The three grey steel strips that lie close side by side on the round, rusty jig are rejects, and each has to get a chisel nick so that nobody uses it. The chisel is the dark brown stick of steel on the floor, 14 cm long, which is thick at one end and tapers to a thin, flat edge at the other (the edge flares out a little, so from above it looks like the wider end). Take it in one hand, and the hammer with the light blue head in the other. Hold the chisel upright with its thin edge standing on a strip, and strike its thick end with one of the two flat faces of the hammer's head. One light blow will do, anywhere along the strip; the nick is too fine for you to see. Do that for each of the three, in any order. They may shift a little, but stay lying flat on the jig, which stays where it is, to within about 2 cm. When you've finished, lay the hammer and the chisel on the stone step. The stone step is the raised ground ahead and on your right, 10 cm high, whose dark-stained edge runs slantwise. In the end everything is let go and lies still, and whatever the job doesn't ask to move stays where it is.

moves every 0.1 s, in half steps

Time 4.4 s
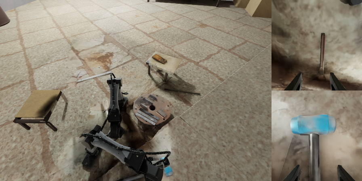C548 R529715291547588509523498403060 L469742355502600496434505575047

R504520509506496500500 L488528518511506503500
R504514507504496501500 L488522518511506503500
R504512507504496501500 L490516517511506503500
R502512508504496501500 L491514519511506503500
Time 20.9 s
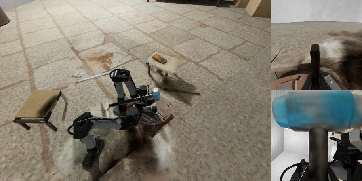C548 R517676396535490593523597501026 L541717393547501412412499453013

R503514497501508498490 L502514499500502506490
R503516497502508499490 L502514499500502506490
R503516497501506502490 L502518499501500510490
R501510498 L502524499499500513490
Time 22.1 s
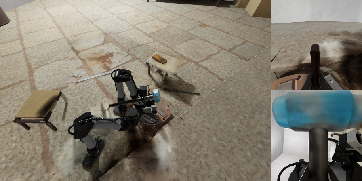C548 R517678396538490592524597501026 L541718393547500412412500453013

hold
hold
hold
hold
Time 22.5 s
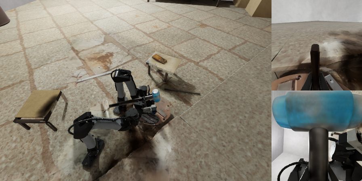C548 R517679396537490592524597501026 L541718393547500412412500453013

hold
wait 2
R506526498499502519490 L500506500501500504490
R510552499497502534490 L502512499
R516580500497502550490 L502512499
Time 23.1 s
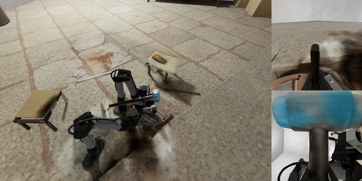C548 R517680396537491593521598501026 L541718393547501412412500453013

R523606500494502564490 L502512499
R527622499494504572490 L502510499
R529628499493504576490 L500510500
R518596497496504557490 L500510500
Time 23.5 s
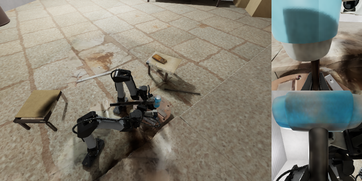C548 R520691397538501593499600499026 L541718393547501412412500453013

R501536496498502525490 L500508500
R491506496498502507490 L500508500
R491508496498502507490 L500508500
R484480494500502492490 L498500501500500500490
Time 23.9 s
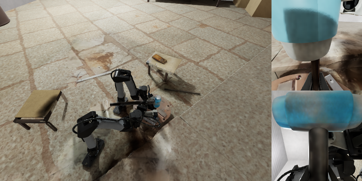C548 R520691397538501593498600500026 L541718393547501412412500453013

R479452491500502475490 L498490501499500496490
R475424490501502458490 L494472502498500492490
R471398491504502445490 L492454500498502486490
R466404482506502451490 L483454490496502486490
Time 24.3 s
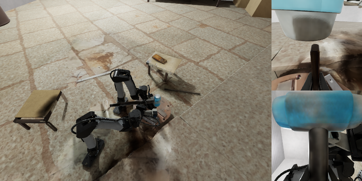C548 R519688397538498592509600499026 L541717393548501412412499452013

R464418474504502462490 L478454481496502485490
R465438470503500472490 L477460477496500485490
R466460472502500483490 L475466478496500486490
R475476478501500489490 L482468488496500486490
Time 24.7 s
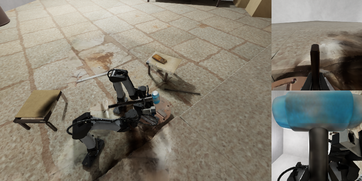C548 R516680394538492592521598500026 L538716389547501412412500453013

R479482483502500493490 L487470491496498486490
R477482483502500493490 L487472491495498487490
R475478482502500493490 L484474486495500489490
R474474478502500493490 L484474486495500487490
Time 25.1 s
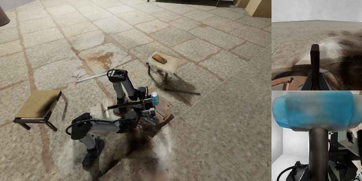C548 R515682392538493592520598500026 L537717388548502412412499452013

R476468479502500491490 L486470487495500487490
R478470485502500493490 L488468493495500487490
R480474489502500493490 L491464496494500485490
R483480492 L491462498494502485490
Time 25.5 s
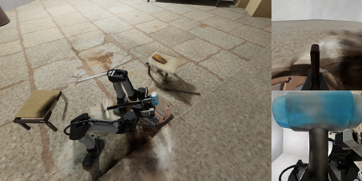C548 R514680391537492592522598500026 L537718387548503412412498452013

R484482494 L489462499494502485490
R486482493 L489462499494502485490
R486482493 L489462499494502485490
R488482493 L491466498494502485490
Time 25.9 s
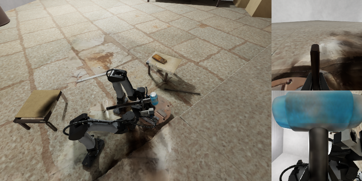C548 R513679391537491592523597500026 L536716387548501412412500452013

R492486494 L493474498495502489490
R497494497 L495484497496502493490
L498490499
R504506501 L498496499
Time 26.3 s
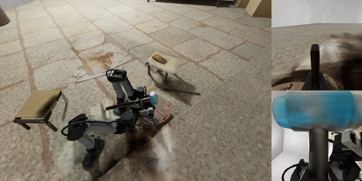C548 R512677390537489592525597501026 L536713387548497412412503452013

R504506501
R502506501
R502506501
R504506501
R504506501
R502506501
R502506501
R502504501
R504504499
R504504499
R502504501
R502504501
R502504501
R504504499 L502508499501500504490
R504504499 L504514501502500506490
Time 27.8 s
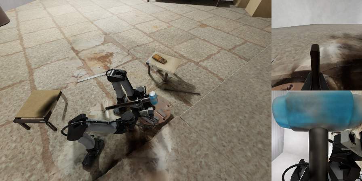C548 R512677390537490592525597501026 L535713387548497412412503452013

R502504499 L506520500502500508490
R502504501 L504518501502500508490
R502504501 L504516501502500506490
R502504499 L504516499502500506490
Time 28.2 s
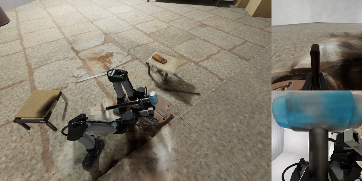C548 R512678390537490592524597501026 L536715387548499412412501452013

L504520501502500508490
L504520501502500508490
L504518501502500508490
L504522501502500508490
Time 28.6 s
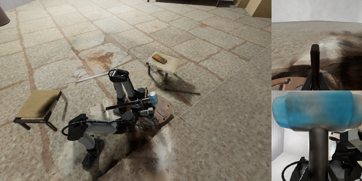C548 R512678390537490592524597501026 L536718386548501412412498452013

L504522501503500510490
L500500500500500500490
hold
hold
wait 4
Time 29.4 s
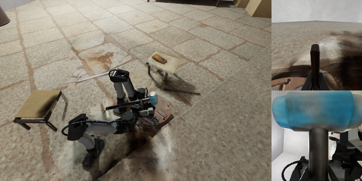C548 R512678390537490592524597501026 L536718386548501412412498452013

hold
hold
hold
hold
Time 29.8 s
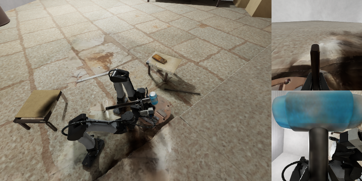C548 R512678390537490592524597501026 L536718386548501412412498452013

hold
R504526501498500517490 L502506499
R508554500498500533490 L502512499501500504490
R515580500496500549490 L502512499
R521598501497500559490 L502512499
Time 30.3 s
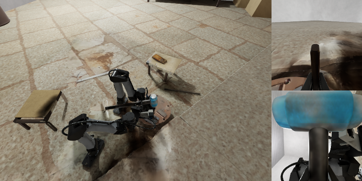C548 R513684390538496592511599500026 L536718386548501412412498452013

R526606504496500563490 L502510499
R526608504496500563490 L502510499
R515576502498498546490 L502510499
R501534502500498523490 L502508499
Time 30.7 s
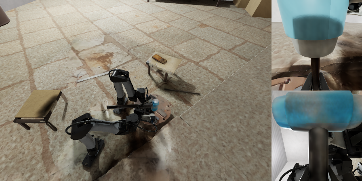C548 R515691390539501592498600500026 L536718386548501412412497452013

R492504502500496506490 L500506500
R492506502500498506490 L500506500
R486478502499498490490 L498498501501500498490
R478450502501498473490 L498490499500500494490
R479450499501498473490 L498492501
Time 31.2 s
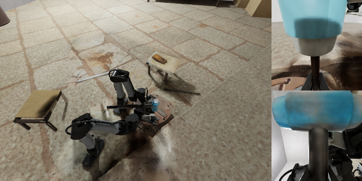C548 R516691390540501591498600499026 L536718386548501412412498452013

R473424501501496458490 L494472500499500488490
R469400500504494443490 L490454501497500480490
R463404493505494447490 L483452492497500480490
R461414485504494453490 L479456485497500482490
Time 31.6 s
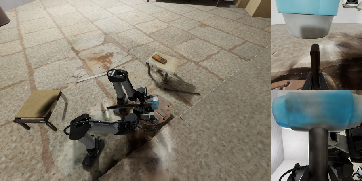C548 R515686389541497591509600499026 L535715385547499412412500453013

R458428482503494464490 L479468483496500486490
R460446482503494470490 L486478487497496490490
R463460485500492477490 L494484491498494492490
R466470490501492481490 L496482493498494492490
